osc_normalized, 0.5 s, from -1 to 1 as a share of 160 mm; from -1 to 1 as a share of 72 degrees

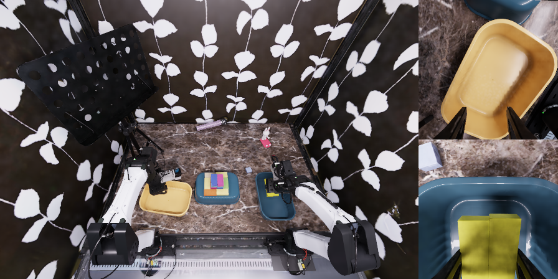R 251 -271 61, 33 2 -94, -1 -100 -3, 58. L 220 273 135, 8 -19 -98, -94 -34 -1, 50. Camera -101 71 899, 62 -2 -78, -1 -100 2

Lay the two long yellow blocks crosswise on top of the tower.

[0.023, 0.243, 0.416, -0.019, 0.005, 0.266, -0.04, -0.003, 0.000, 0.000, 0.000, 0.000, 0.000, -0.06]
